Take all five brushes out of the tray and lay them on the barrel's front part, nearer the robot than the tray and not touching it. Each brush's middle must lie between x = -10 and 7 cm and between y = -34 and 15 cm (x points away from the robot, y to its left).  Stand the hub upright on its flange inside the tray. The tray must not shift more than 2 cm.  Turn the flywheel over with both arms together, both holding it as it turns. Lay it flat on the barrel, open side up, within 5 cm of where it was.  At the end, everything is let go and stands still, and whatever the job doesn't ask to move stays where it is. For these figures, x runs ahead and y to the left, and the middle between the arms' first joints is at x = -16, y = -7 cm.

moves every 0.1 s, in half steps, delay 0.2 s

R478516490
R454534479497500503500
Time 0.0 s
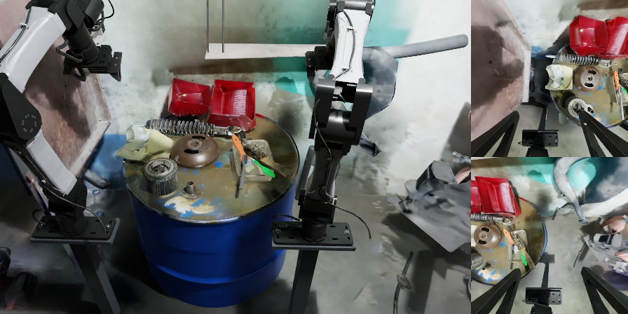C540 R559622470500588547600501499092 L407622474501589546600500498092

R441540473
R441528473504506502491
R445524474507510502491
R449526479507512502495
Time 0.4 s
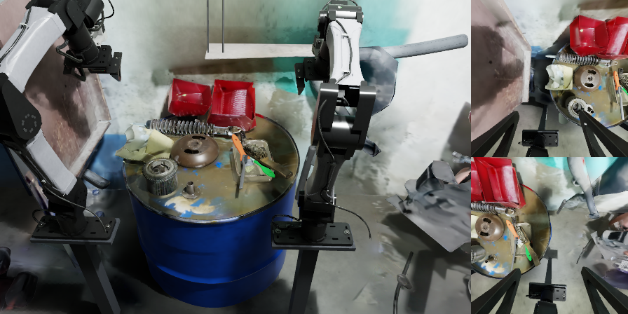C540 R550630466496591541600503503090 L407622474501589546600500498092

R450532480505514503460
R449532482505516503460
R451530482505516503469
R451532482505516503487
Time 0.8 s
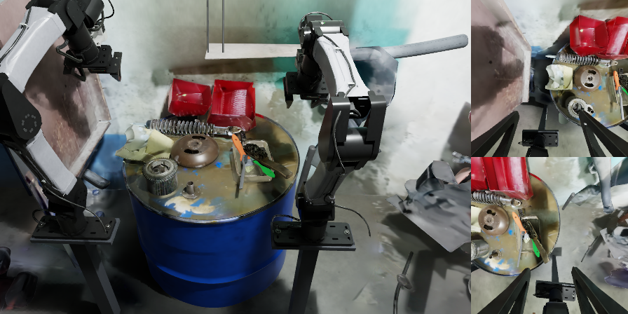C540 R539637461494592539600504504054 L407622474501589546600500498092

R453534483507516505494
R453534483507516505500
R451534485507516505500
R448534487507516507500
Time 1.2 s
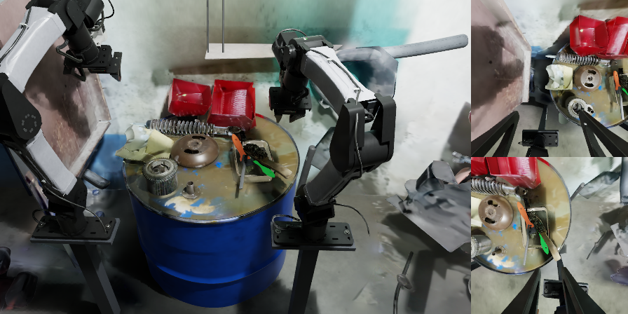C540 R529645456494593535600505504032 L407622474501589546600500498092

R451534487507518507500
R450536489505518509500
R450540489505516509500
R449542492502516509500
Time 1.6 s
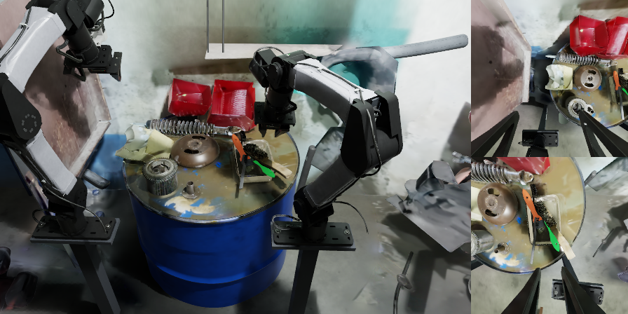C540 R519653451493594533600507503032 L407622474501589546600500498092

R449548492500516508500
R448550493500516508500
R451550493500514508500
R465534500501512507500
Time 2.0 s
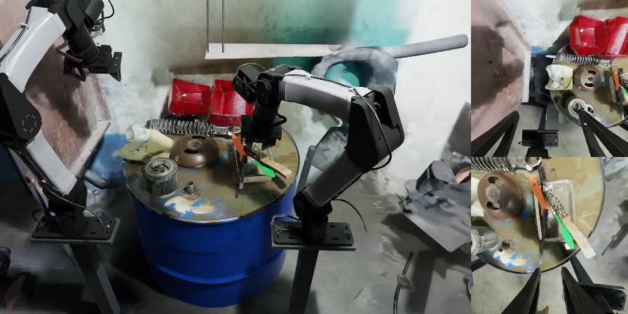C540 R510662447490595530599510501032 L407622474501589546600500498092

R473528506500512508500
R478528506500510508500
R480532502497508508500
R480530496494506508500
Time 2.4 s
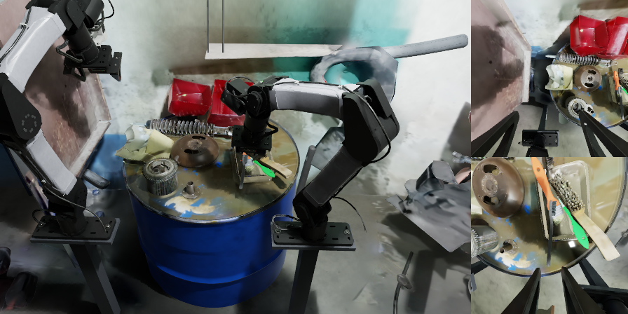C540 R505668445489595528599513497032 L407622474501589546600500498092

R480524496495504510500
R480518496497504508500
R482518495495502507500
R483518496495502507500
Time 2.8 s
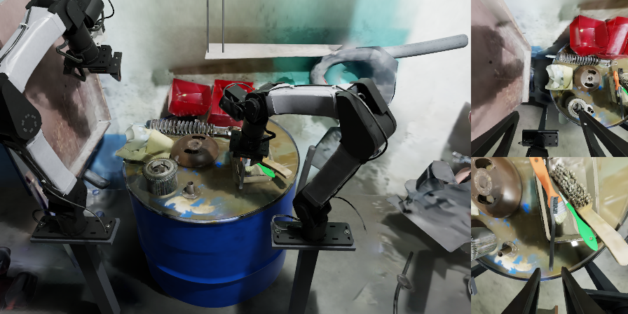C540 R503673445487595527599515495032 L407622474501589546600500498092

R485518495494502505500
R489516494494502505500
R490510495496502504500
R493508495
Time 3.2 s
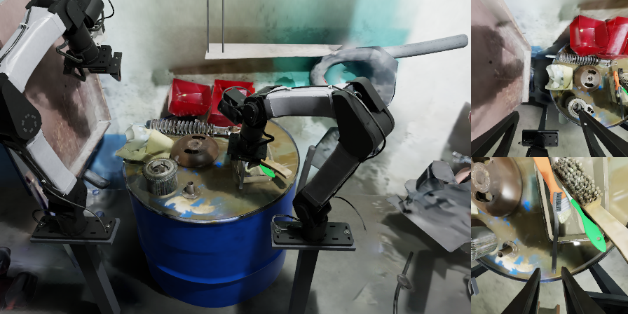C540 R502675445485596525598517494032 L407622474501589546600500498092

R495504497
R496506496
R496506496
R497506494
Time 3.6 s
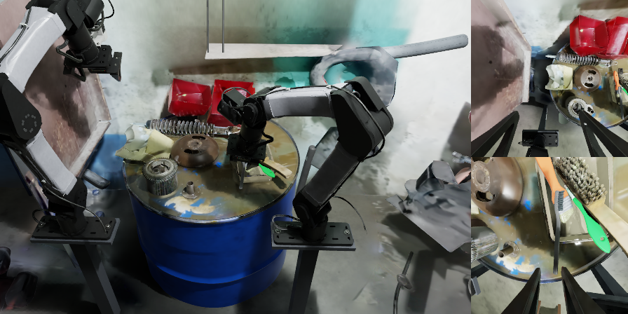C540 R501676445484596525598518494032 L407622474501589546600500498092

R497504494
R497502497
hold
hold
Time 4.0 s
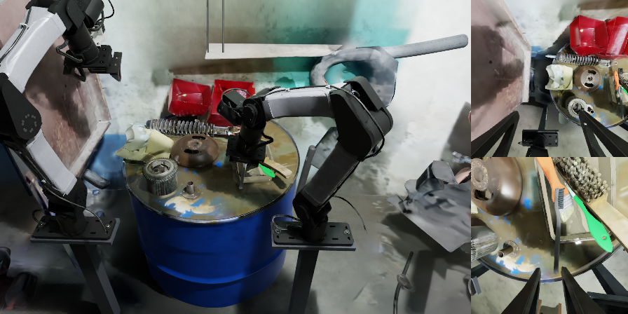C540 R501676444484596524598518493032 L407622474501589546600500498092

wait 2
R504526496493500493500
R508552490485500484500
R509566489480500478500
R508562490479500476500
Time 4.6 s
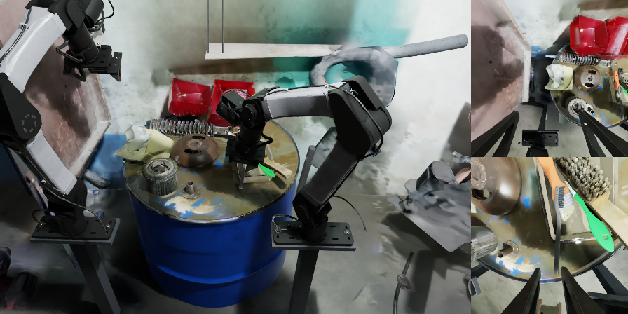C540 R501678444486596522598516493032 L407622474501589546600500498092

R503544497484500482500
R500528500488500487500
R494508505496500496500
R491494508
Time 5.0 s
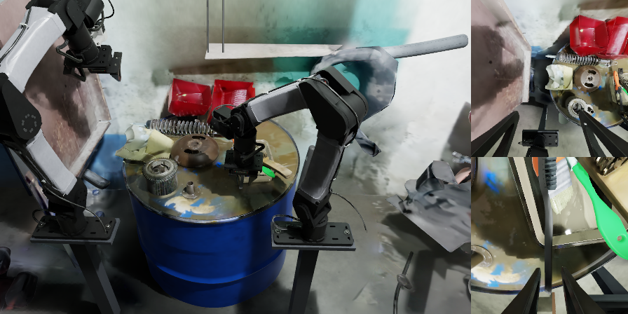C540 R503689442499599510600502492032 L407622474501589546600500498092

R490486509503500503480
R491486508501500501480
R491486508501500501490
R491486508
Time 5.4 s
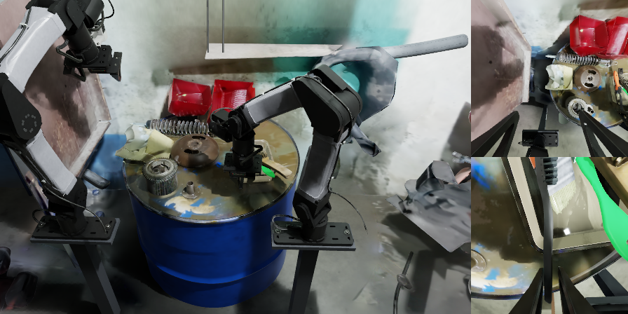C540 R503691442501600509600500492018 L407622474501589546600500498092

R494488505
R500494500
R504498496497500497492
R506500495497500497492
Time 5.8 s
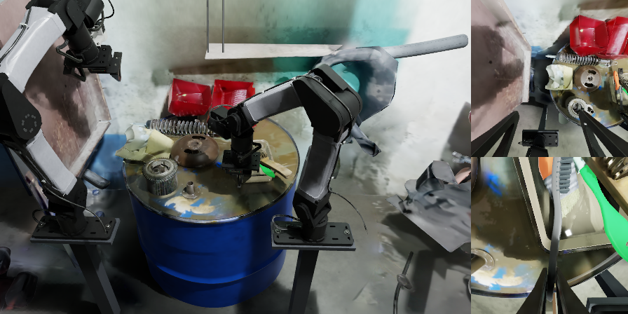C540 R501690443499599511600502492013 L407622474501589546600500498092

R506500495
R506502495
R504502496
R493488490504494504491
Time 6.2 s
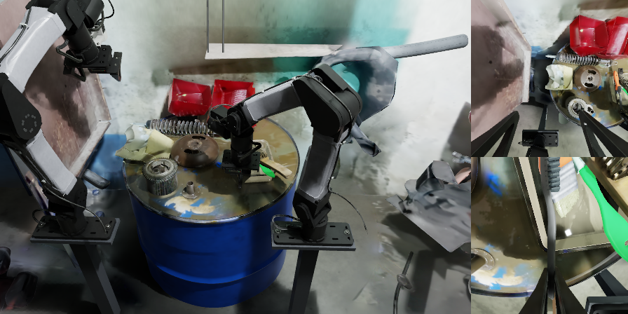C540 R501689443499599510600502492010 L407622474501589546600500498092

R482474483508488509491
R474452477515484519491
R472434474521482527491
R476420476518496511491
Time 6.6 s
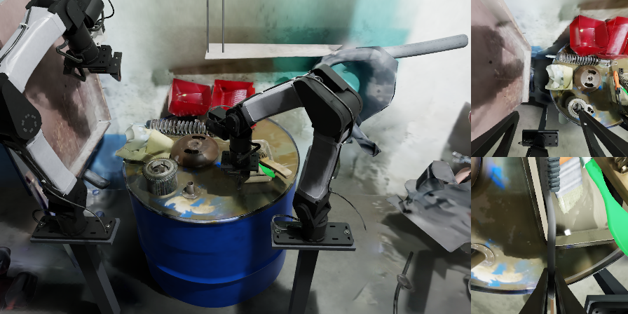C540 R499688441498599511600503496010 L407622474501589546600500498092

R484422474511510488491
R496448487507516481491
R511474503507516483491
R531500507506514486491
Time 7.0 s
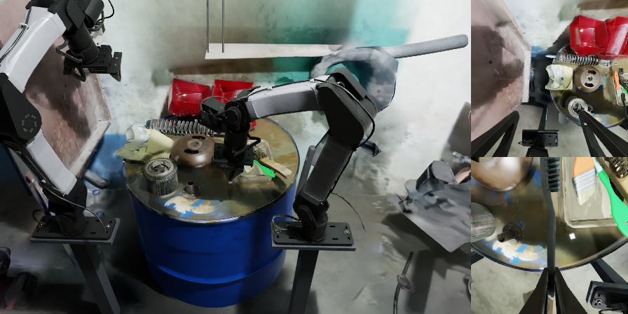C540 R492676436490598517599510502010 L407622474501589546600500498092

R529504509506510489491
R519502512509506492491
R515502514507504493491
R512502511506504495491
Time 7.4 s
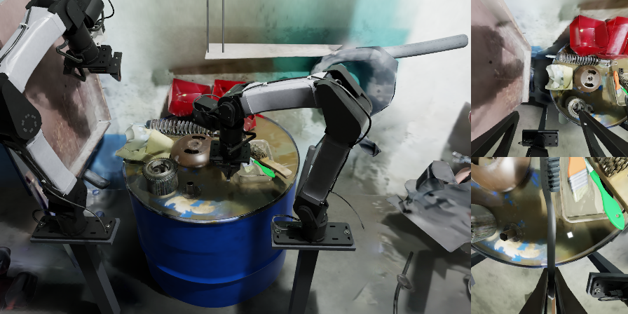C540 R493674435495598517600506498010 L407622474501589546600500498092

R510502508
R507504505
R504504502
R503504500
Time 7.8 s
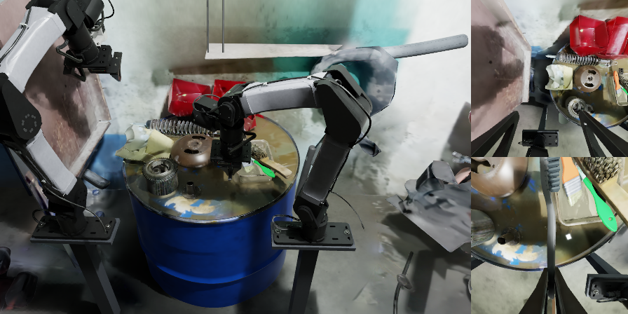C540 R494674436497598520600504496010 L407622474501589546600500498092

R503504500
R503504497
R503504497
R500504497
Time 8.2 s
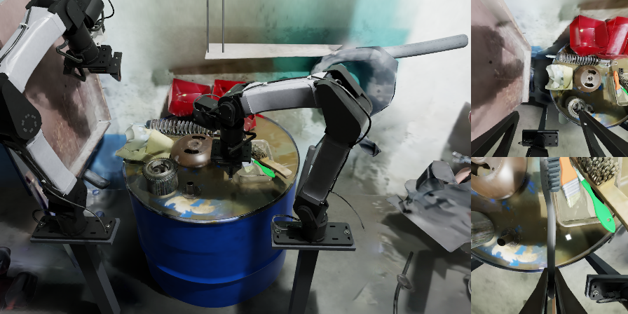C540 R494674437497598520600504496010 L407622474501589546600500498092

hold
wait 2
R486496502501484501491
R473494503504470502491
R463494504507456505491
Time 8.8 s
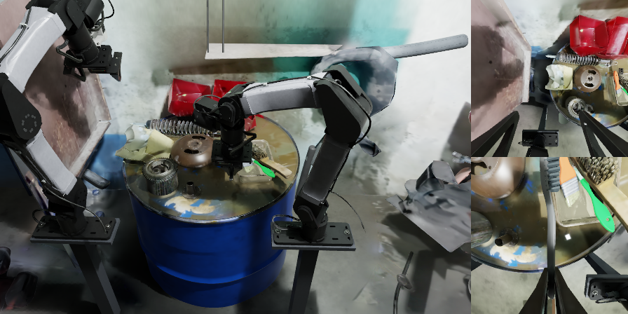C540 R495674436498598520600503496010 L407622474501589546600500498092

R453494507508448506491
R446498508510444508491
R443504508509442510491
R442514507509442510491
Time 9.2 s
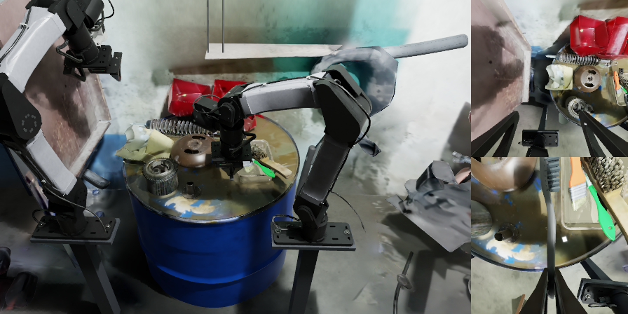C540 R494674437497598521599501512010 L407622474501589546600500498092

R445522504508440512491
R445530501508440512491
R445536501506438513491
R439540507510438520491
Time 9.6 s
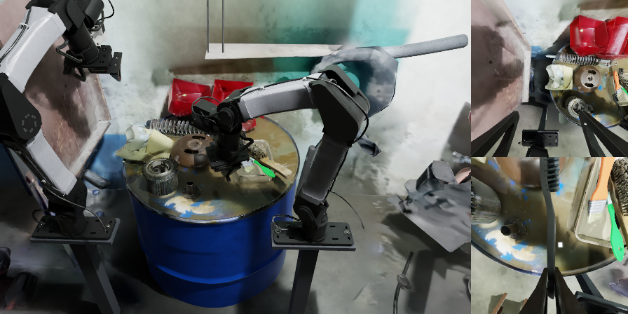C540 R490678438492597523593500536010 L407622474501589546600500498092

R431542513514438525491
R434542513513454526491
R437538516510470526491
R441520515507482523491
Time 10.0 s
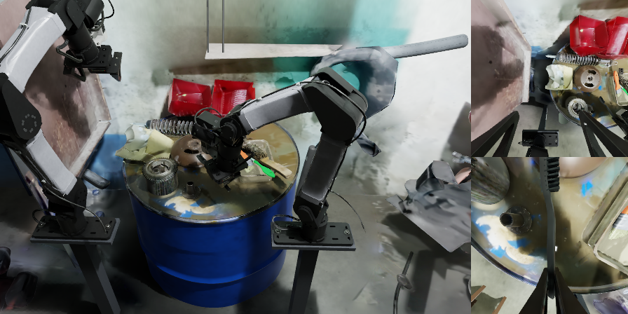C540 R488687437485596521581500559010 L407622474501589546600500498092

R448516514502488517491
R454514512498490510491
R461510508497492508491
R464504505495492507491
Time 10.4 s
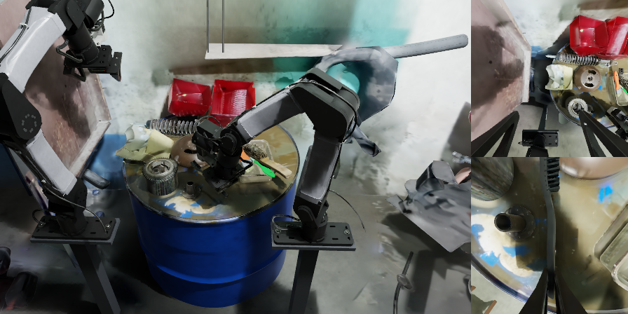C540 R486693438482596522576500565010 L407622474501589546600500498092

R463496507497494508491
R464496505497494508491
R466492507497494508491
R469492504497494508491
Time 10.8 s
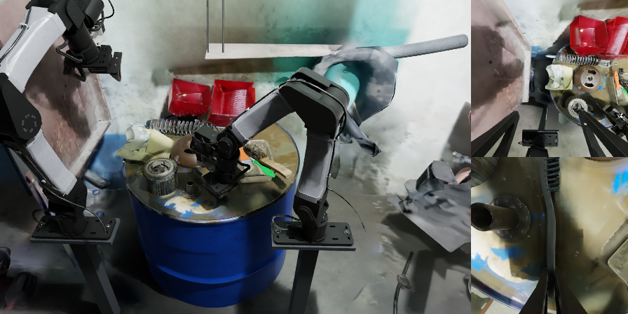C540 R487698438487597519576498565010 L407622474501589546600500498092

R472492501495494507491
R476494500496494504491
R476494500494496505514
R474494501495496507512
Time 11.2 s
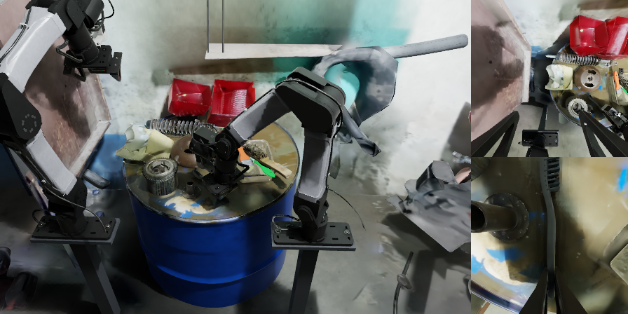C540 R487699438488598519576497565010 L407622474501589546600500498092

R473494500495494507510
R475494499495494507500
R475494499495494507500
R475494499497494508500
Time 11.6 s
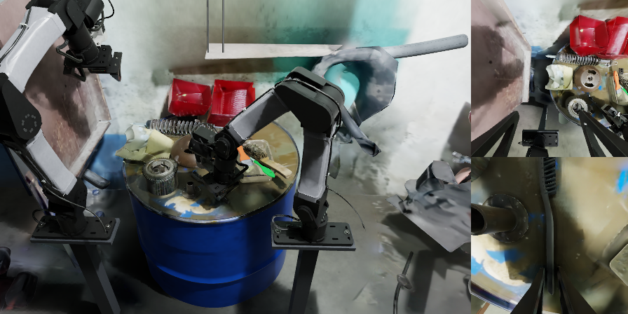C540 R487698438489598518576497565021 L407622474501589546600500498092

R477494499497496508500
R483494499498496507500
R486494499
R489494502
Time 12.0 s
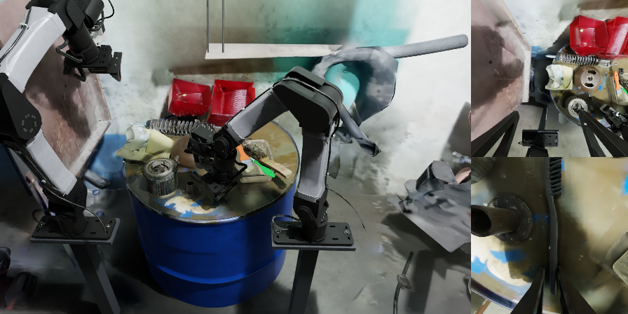C540 R486699438488598517575498566021 L407622474501589546600500498092

R493494504
R494496505
R496496504
R496496504
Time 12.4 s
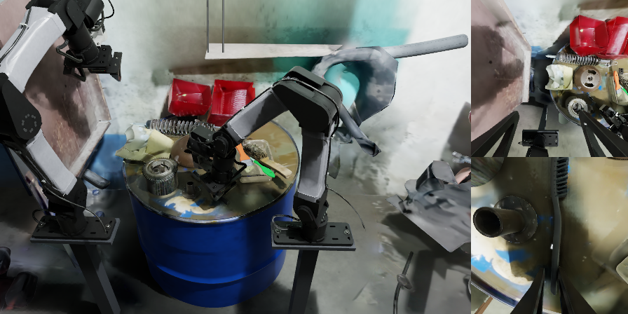C540 R484698437486598515574500567021 L407622474501589546600500498092

R496498504
R497498503
R497498503
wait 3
R500468500505502512500
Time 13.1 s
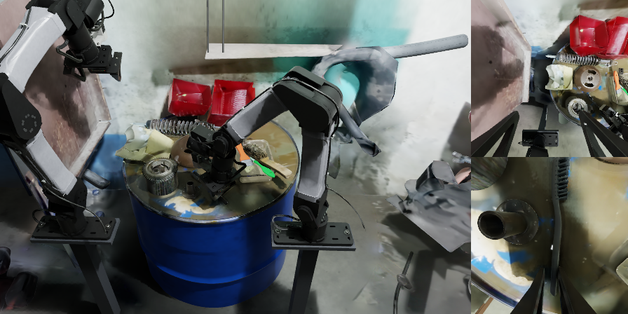C540 R484698438485598516574500567021 L407622474501589546600500498092

R499438501512502522500
R519406510511506515509
R547396514506512500509
R581426518497514484520
R602452521493512477517
R611472519493508477508
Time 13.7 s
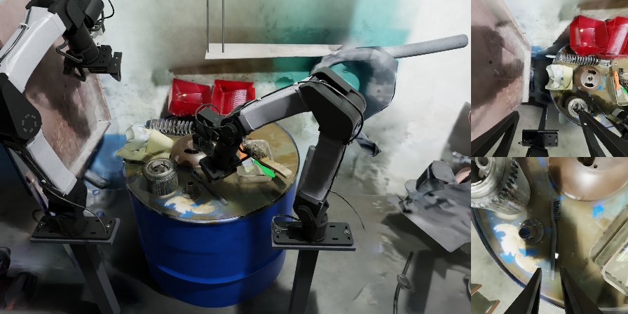C540 R483683441475594523576504565033 L407622474501589546600500498092

R611480516494504478500
R604480517494502481500
R595482516495500486500
R595486516494498487500
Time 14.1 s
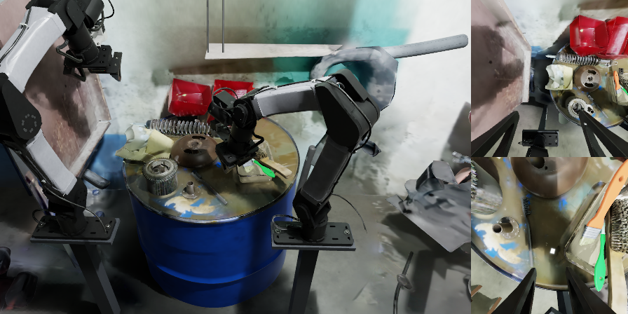C540 R497678448484596523581500559045 L407622474501589546600500498092

R591488515493496490500
R584490513495496491500
R558492502495494494500
R545494497495492494500
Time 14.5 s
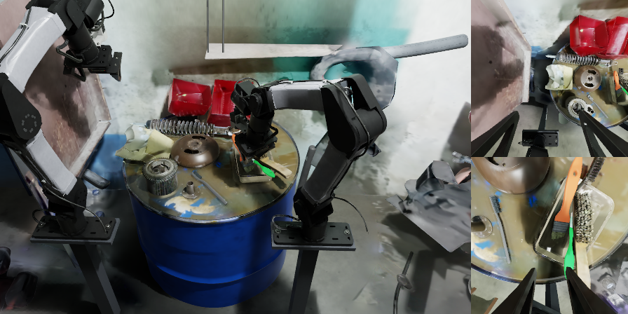C540 R511676454489596524584495554045 L407622474501589546600500498092

R541496495493492495500
R543494497495496497500
R537494496496496498500
R529494493496494498500
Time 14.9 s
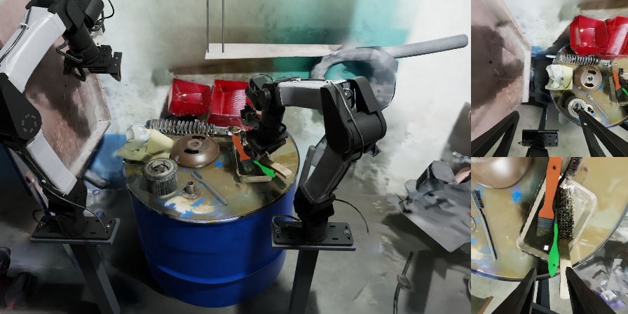C540 R518676457492597524583494555045 L407622474501589546600500498092

R523492493494496500500
R522492491
R520492493
R519494491
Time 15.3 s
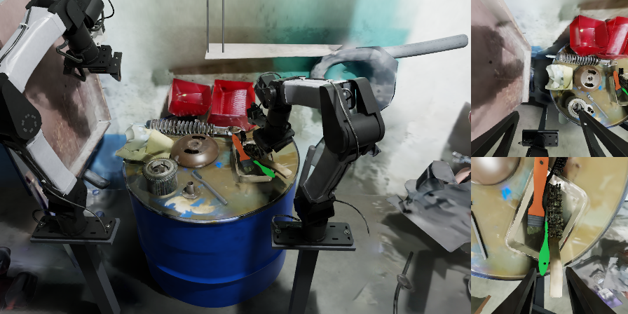C540 R523676459493597523583493555045 L407622474501589546600500498092

R518496490
R512496486
R506496486
R502496485
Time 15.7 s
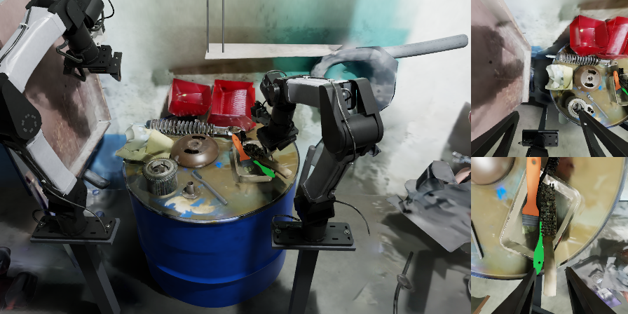C540 R525675460493597524583493555045 L407622474501589546600500498092

R502496485
R504498483
R504498483
R504498486
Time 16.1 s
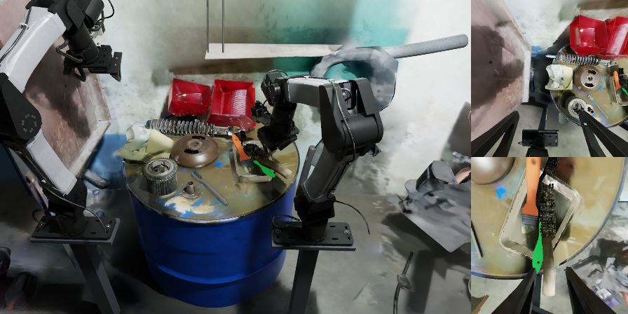C540 R526675460493597523583493556045 L407622474501589546600500498092

R502496490
R500496494
R501496499
hold
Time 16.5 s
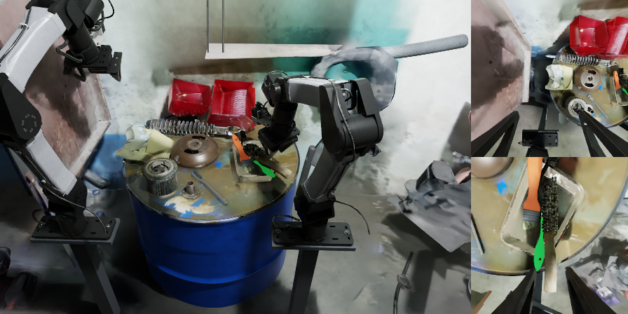C540 R526675459492598520583495556045 L407622474501589546600500498092

hold
hold
hold
R501522501490498495500
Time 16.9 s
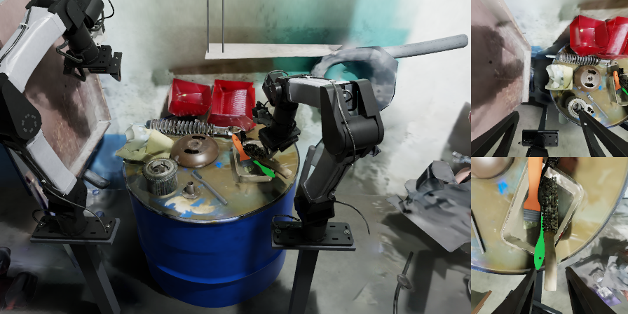C540 R526675458492598521583495556045 L407622474501589546600500498092

R501544501478496490500
R503562500470496487500
R502572496465498485500
R503558492471498489500
R503544495478500490500
R503528495486500494500
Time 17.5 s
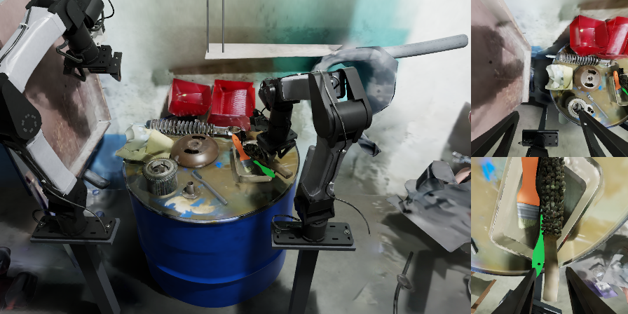C540 R526682459497600507582499558045 L407622474501589546600500498092

R505520493490500495500
R503516492493500495488
R503516492493500495488
R503516492493500495493
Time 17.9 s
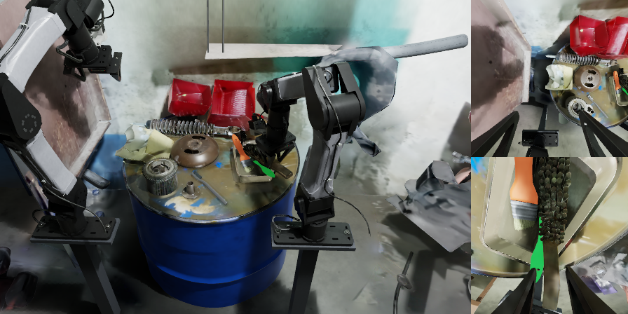C540 R526685459498600503582500558043 L407622474501589546600500498092

R503516492493500495500
R505514493493500495500
R505510493496500496500
R504506496497500497487
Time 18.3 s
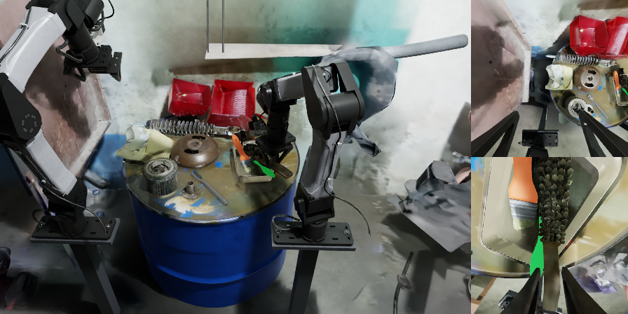C540 R526686459499600501582500558034 L407622474501589546600500498092

R504502496497500497487
R504502496499500499490
R502502496499500499491
R502502496499500499491
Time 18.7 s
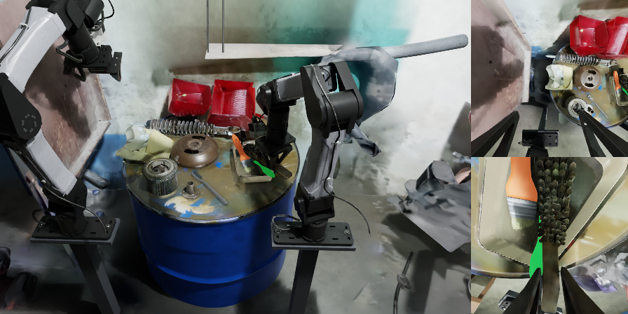C540 R526686459499600500582501558031 L407622474501589546600500498092

R507490493506502500490
R513476491511504503490
R518456487522504507490
R519434485536506510490
R519418488529502514490
R518414490516496515490
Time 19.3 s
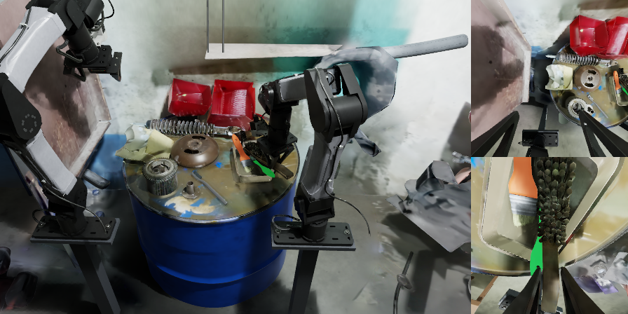C540 R527683457497600505582499557031 L407622474501589546600500498092

R510444493504496510490
R499462499504494510490
R490474501505494509490
R490478504508496509490
